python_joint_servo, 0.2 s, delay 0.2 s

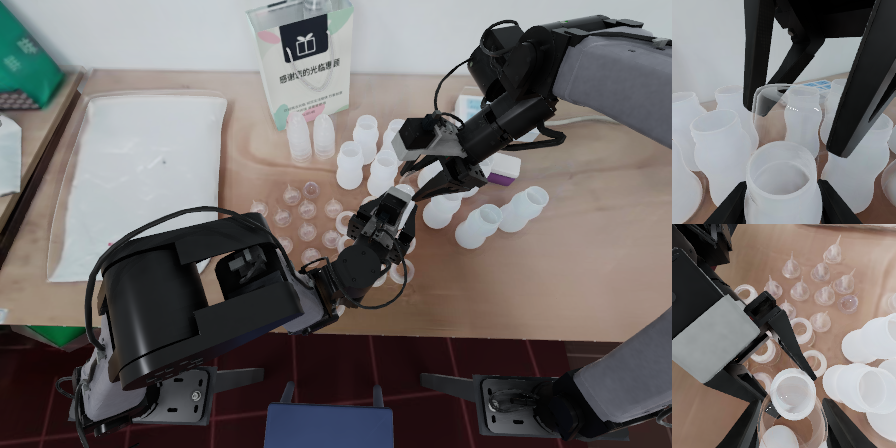R joints 16 110 88 -69 -41 -91, 312 -103 141, -20 64 -74, 96 28 -1, 44. L joints -63 130 48 77 -34 -3, 307 -90 77, 86 -50 -7, -50 -86 -2, 49. Camera 53 5 573, 40 2 -92, 3 -100 -1
right.servo_j([0.273, 1.917, 1.533, -1.204, -0.721, -1.590])
right.gripper.move(0.044)
left.servo_j([-1.107, 2.270, 0.832, 1.350, -0.585, -0.050])
left.gripper.move(0.049)

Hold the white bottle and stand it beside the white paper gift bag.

right.servo_j([0.278, 1.927, 1.485, -1.126, -0.723, -1.570])
right.gripper.move(0.000)
left.servo_j([-1.107, 2.269, 0.832, 1.347, -0.587, -0.053])
left.gripper.move(0.007)
